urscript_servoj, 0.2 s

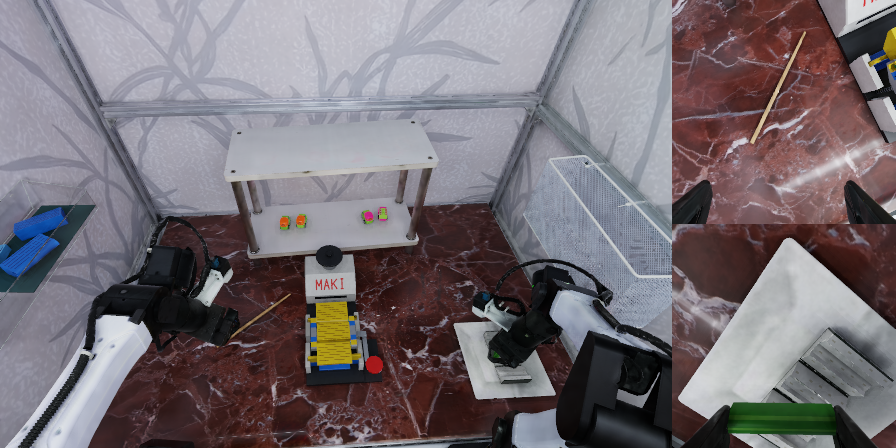R joints -26 78 45 -53 -10 -63, 207 -372 65, 11 14 -98, 60 -80 -5, 63. L joints -6 65 58 -57 8 15, 253 248 183, 41 -19 -89, -42 -91 1, 87. Camera -116 22 828, 70 -4 -72, -6 -100 0
servoj([-0.4538, 1.3625, 0.7849, -0.9231, -0.1798, -1.0911]) # right
rq_move(76) # right
servoj([-0.1122, 1.1278, 1.0111, -0.9993, 0.1363, 0.2592]) # left
rq_move(6) # left

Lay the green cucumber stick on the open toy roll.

servoj([-0.4807, 1.3375, 0.7653, -0.8560, -0.1260, -0.6928]) # right
rq_move(105) # right
rq_move(4) # left
